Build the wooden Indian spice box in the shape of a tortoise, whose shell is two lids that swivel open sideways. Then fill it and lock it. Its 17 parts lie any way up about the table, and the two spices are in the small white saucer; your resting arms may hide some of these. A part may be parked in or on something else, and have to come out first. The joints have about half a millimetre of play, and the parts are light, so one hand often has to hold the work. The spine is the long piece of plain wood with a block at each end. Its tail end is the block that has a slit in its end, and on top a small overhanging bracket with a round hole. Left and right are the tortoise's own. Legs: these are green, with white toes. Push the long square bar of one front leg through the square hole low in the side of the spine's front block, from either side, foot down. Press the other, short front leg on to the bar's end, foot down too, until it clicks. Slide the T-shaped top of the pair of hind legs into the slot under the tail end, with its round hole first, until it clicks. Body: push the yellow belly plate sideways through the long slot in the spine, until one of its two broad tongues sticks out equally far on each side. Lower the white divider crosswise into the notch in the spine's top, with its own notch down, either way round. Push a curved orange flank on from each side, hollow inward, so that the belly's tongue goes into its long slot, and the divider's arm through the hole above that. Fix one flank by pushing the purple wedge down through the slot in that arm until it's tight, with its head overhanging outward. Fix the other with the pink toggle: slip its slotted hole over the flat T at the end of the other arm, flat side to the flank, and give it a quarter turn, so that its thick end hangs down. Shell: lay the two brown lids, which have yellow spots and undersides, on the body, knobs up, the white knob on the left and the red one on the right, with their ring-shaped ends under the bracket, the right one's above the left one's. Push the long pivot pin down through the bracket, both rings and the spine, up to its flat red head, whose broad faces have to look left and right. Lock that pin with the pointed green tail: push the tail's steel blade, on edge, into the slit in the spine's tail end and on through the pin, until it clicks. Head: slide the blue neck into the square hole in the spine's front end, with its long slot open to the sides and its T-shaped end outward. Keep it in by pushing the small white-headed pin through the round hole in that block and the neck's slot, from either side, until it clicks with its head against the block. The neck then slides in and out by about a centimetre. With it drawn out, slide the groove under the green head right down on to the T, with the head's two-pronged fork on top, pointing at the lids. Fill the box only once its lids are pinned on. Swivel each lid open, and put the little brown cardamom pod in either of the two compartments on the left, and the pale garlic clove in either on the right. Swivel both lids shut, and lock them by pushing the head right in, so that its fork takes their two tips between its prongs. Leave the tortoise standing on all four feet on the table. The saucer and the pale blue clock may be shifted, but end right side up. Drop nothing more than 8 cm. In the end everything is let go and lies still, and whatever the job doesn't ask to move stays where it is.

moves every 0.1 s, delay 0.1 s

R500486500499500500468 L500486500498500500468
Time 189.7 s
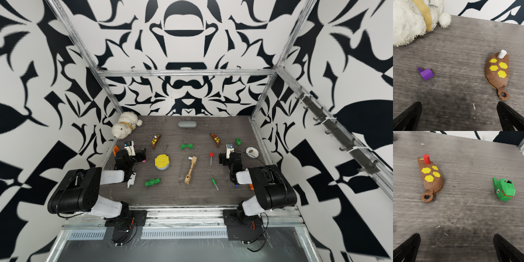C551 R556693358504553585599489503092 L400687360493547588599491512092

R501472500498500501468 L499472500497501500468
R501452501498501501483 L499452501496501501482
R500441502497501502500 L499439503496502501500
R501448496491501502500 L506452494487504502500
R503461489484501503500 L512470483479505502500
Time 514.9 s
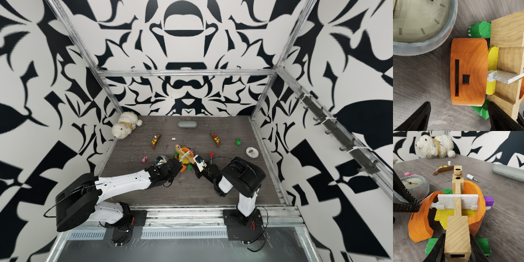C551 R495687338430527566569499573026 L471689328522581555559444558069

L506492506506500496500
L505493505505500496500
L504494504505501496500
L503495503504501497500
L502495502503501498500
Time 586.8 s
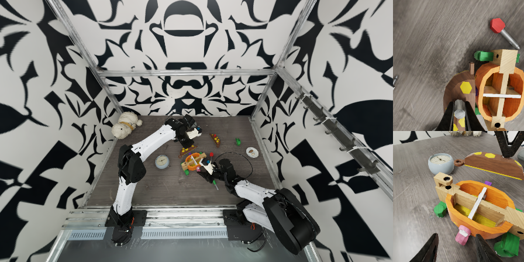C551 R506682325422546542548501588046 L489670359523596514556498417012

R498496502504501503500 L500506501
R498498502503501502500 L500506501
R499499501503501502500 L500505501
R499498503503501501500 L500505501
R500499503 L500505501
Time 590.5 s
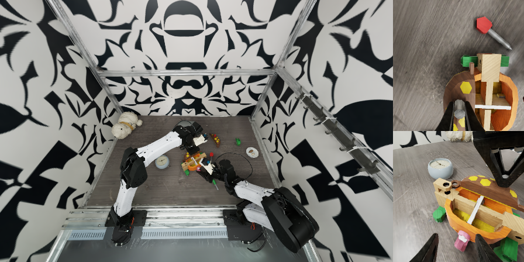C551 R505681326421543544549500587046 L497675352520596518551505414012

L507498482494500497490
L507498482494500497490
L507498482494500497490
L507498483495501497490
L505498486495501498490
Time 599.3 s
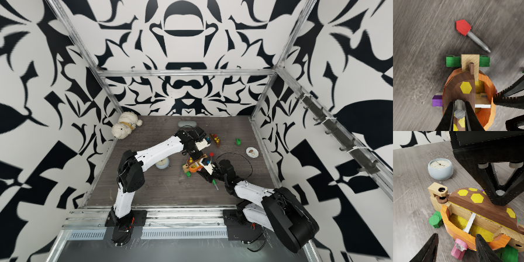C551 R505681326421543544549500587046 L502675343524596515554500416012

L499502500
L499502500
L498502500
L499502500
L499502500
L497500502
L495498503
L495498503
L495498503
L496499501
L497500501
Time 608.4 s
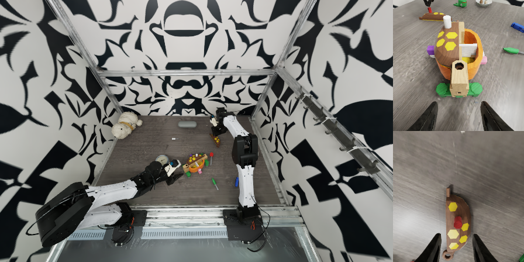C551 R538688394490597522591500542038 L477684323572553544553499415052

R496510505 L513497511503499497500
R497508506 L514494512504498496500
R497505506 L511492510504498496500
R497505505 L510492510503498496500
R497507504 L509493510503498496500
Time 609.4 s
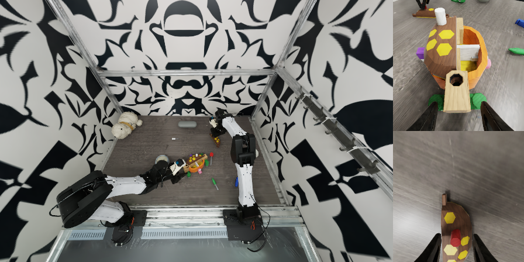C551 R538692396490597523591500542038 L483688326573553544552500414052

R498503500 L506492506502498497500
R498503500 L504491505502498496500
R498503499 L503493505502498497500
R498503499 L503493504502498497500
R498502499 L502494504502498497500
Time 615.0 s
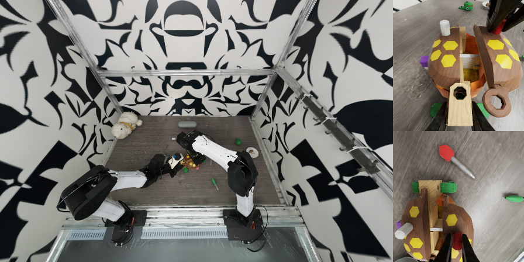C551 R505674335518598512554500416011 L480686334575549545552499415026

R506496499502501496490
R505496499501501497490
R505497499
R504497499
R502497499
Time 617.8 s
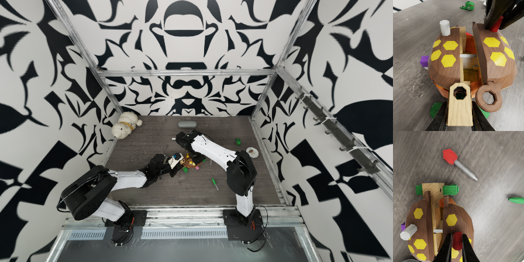C551 R504673337520597515553503415011 L480686335574549546553500415026

R497506509
R497505509 L501500498
R497504510 L501500498
R496505512 L501500498
R495505513 L501500498
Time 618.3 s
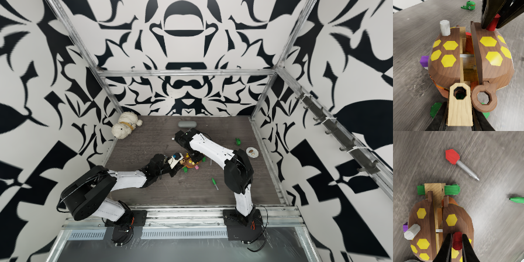C551 R504673338522597513553500415011 L480686335574549547554500416026

R494506514 L502500498
R494507515 L502500498
R495507514503502501490 L502500498
R495507514503502501490 L501500498
R495507513504502502490 L501500498
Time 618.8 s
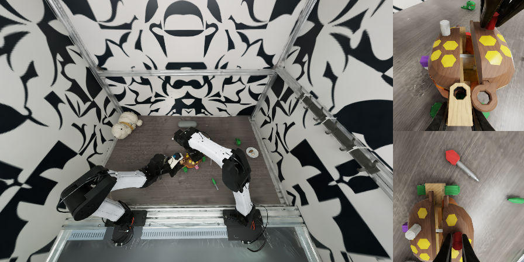C551 R503673338523597512554497416011 L480686335574549547554500416026

R495507513504502502490 L501500498
R495508513504502502490 L501500498
R495508513504502502490 L501501498
R495507513504502502490 L501500498
R495506513504502502490 L501500498
R494504511504502503490 L501500498
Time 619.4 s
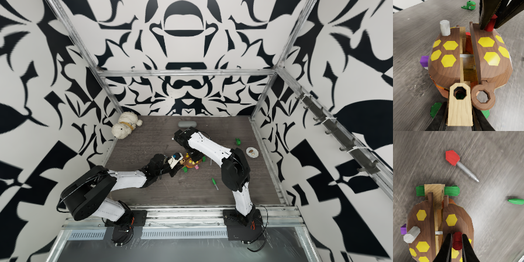C551 R504674339524596511554496416011 L479686335573549547554500416026

R494502510505502503490 L501500498
R494500509504502503490 L502501497
R496500507504501502490 L502501497
R497499506503501502490 L503501496
R497499505503501502490 L503500496
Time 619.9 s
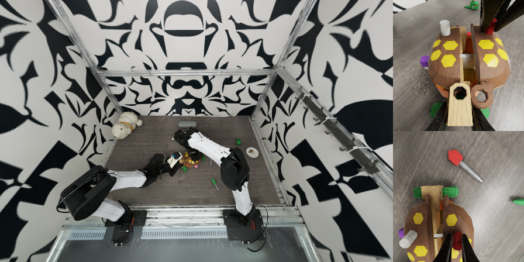C551 R503675340523597512554498416011 L478686336572549548556500417026

R497499505503501502490 L503501496
R497499505503501502490 L503501496
R497499505503501501490 L503500496
R497499504503501501490 L503500496
R497499504 L503501496
R497499503 L503500496
R497499503 L503500496
R497499503 L503501497
R497499503 L503500497
R497499503 L503500497
R497499503 L502500497
R498499503 L502500497
R497499503 L502501497
R497499503 L502500497
R497499503 L502500497
R498499500 L502501497
R498500498 L502500497
R499500496502502500490 L502500497
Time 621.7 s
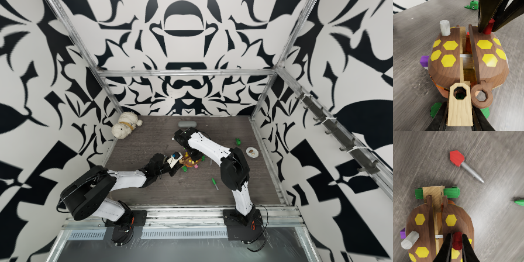C551 R502675343521596517552504414011 L479686336573549548555501416026

R505499486498501498490
R508499482497501497490
R509500480497500496490
R508500482496500496490
R507500484495499496490
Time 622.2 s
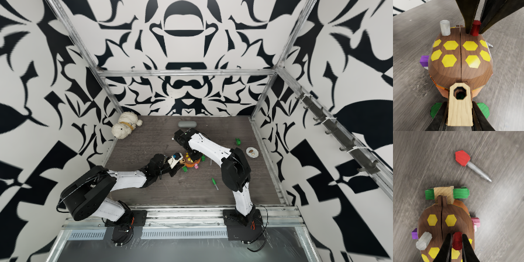C551 R502675343521596519549507413011 L479686336573549548554503416026

R507499486494499496490
R506499488494499495490
R505497490494499496490 L500501499497499499490
R504496491494499496490
R504496492495499496490
R503497494495499496490
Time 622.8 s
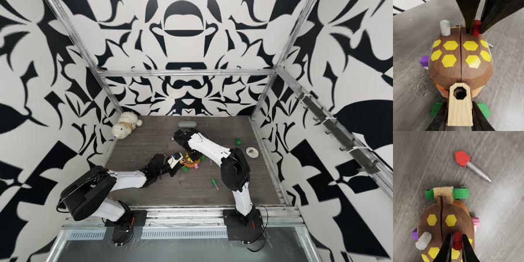C551 R501675343521596518549506413011 L479686336573549548554502416026

R503497493495499497490
R504497493495499497490
R504497491495498497490
R504497491495498497490
R504497491495498497490
R504497491495498497490
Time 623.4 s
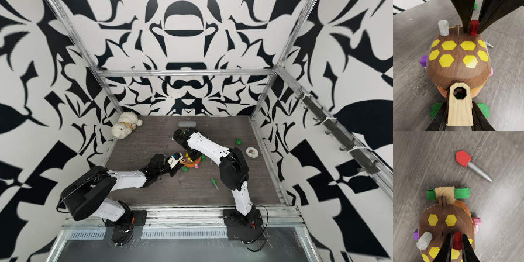C551 R501675344522596518549505413011 L479686336573549548555501416026

R505497491496498497490
R504497491496498498490
R504497491496498498490
R504497492497498498490
R504498492497499498490
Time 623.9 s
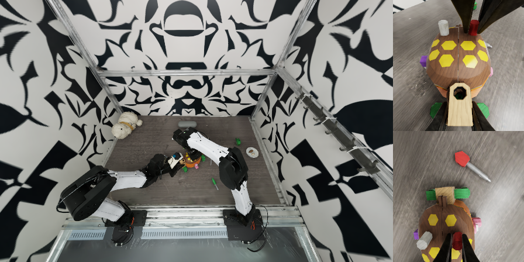C551 R501675343523596517549503413011 L480686335573549547554500416026

R503498494497499499490 L498500502
R503498494498499499490 L498500503
R502498495 L497501503
R502498495 L497501504
R501498496 L497500504
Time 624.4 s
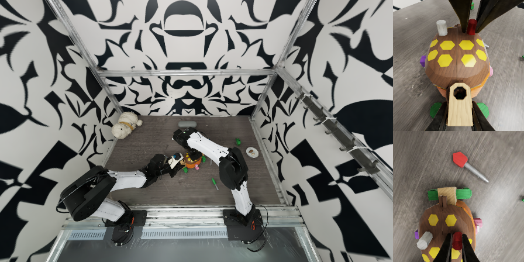C551 R502675343524596516549503413011 L480686334574549545553499415026

R501498497 L497500504
R501499497 L497500504
R501498497 L497500504
R501499497 L497500504
R501499498 L497500504
R502499498 L497500504
R501499498 L497500504
R501499497 L498501504
R501499497 L498501503
R501499498 L498500503
R502499498 L498500503
R501499498 L498501503
R501499498 L498500503
R501499498 L499500502
R501499498
R501499497
R500500496
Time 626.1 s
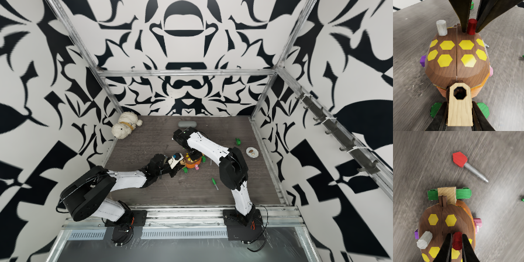C551 R502675343523596516549503413011 L480686335574549546553500415026

R501500496500500499490
R502501496
R502501497
R501501497
R501501497
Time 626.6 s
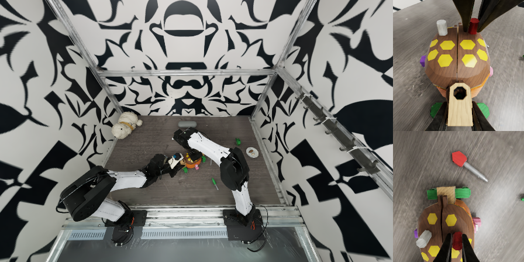C551 R502675342522596516549503413011 L480686335574549546553500415026

R501501497
R501501497
R501501497
R501501497
R501500498
R501501498
R501501498
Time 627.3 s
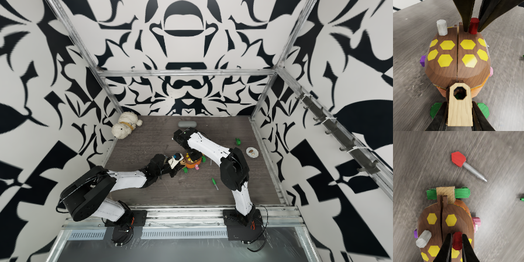C551 R502675342523596516548503413011 L480686334574550546553500415026

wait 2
R502501499
R502500499
R502500499
R502500499498499500490
R502500498
R502500498
R502500498498498500490
R502500497498498501490
R502500497498498501490
R502500497
R502500499
R501499499
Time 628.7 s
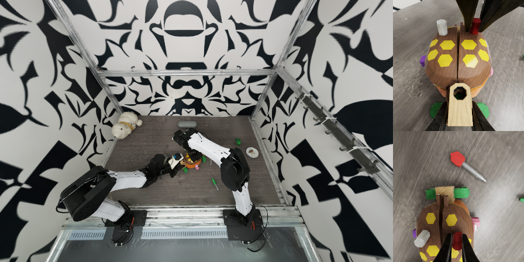C551 R502675342523596516549503413011 L480686334574550546553500415026

R501499499
R501499498
R501499498
R501499498
R501499498
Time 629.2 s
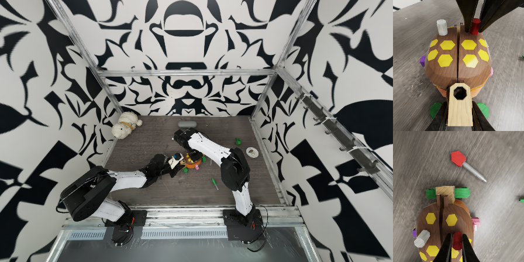C551 R503675341522596515550502414011 L480686334574550545553499415026

hold
hold
R500500501500501500522
R500500501500501500522
R499500502501501500517
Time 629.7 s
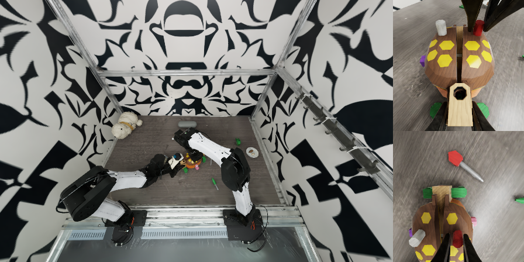C551 R504674339524596512551498414032 L480686334574550545553499415026

R494504509504502502500
R492506511504502502500
R492506511504502502500
R493506510504501502500 L499500501501500500521
R495505508503501501500 L499500501501500500521
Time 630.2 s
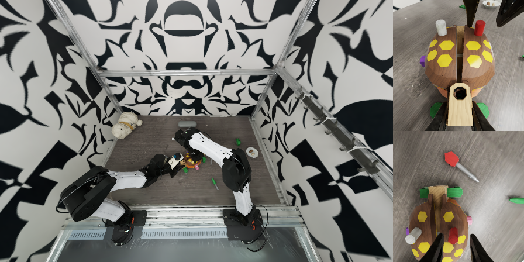C551 R503673339522597513551500414032 L480686334574550546553499415027

R497505506 L500500501501500500519
R500505503 L506495497502504498500
R501504502 L508493496502505497500
R501502501 L508493496502504497500
L508493496502504497500
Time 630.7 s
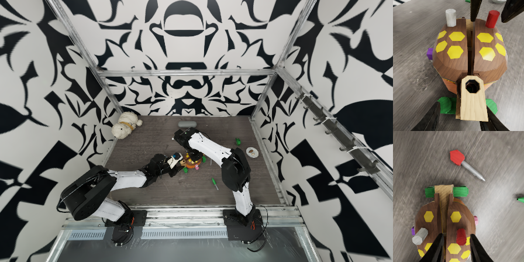C551 R502674341522596515551502414032 L478688336571552548556500417046

R497485497 L506493497502503497500
R493471494 L505494499502503498500
R494473493 L504495499502502498500
R495474499499496501518 L502496499
R497477507498494501518 L501497500
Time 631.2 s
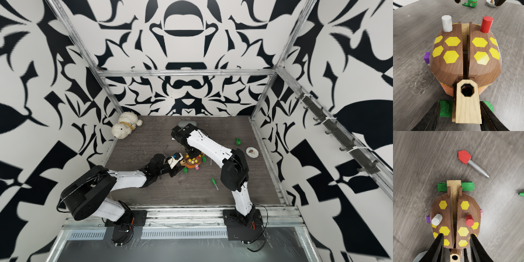C551 R499666342519596518550506414040 L479686335573550547554500416046

R494474515498492503510
R500481521496486504500
R509491524492480502500
R519505521487475500500
R520513518485472499500
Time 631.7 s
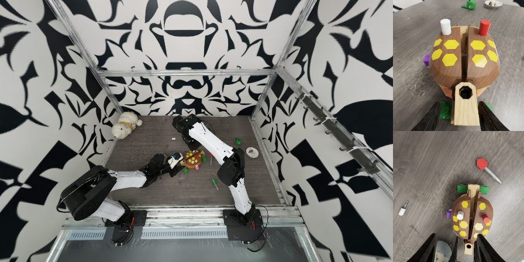C551 R499658354512597521560510421049 L479686335573550546554500416046

R522519510483470500500
R521520506483470501500
R521520504483470503500
R522523503482470503500
R523527500482470504500
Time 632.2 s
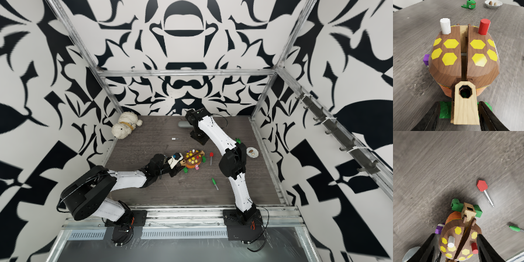C551 R511664361509599508580497440049 L479686335573550546554500416046

R524529499482470506500
R523530497482470508500
R522531499484471510500
R518535496485473511500
R514536494487477511500
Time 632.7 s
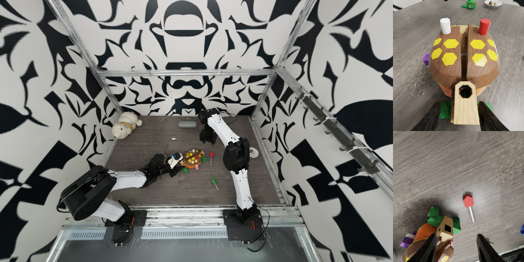C551 R524676362505599489594491467049 L479686335573550546554500416046

R508532493489480511500
R502525495492485510500
R499521495494488509500
R498519494495491508500
R498517493496493507500
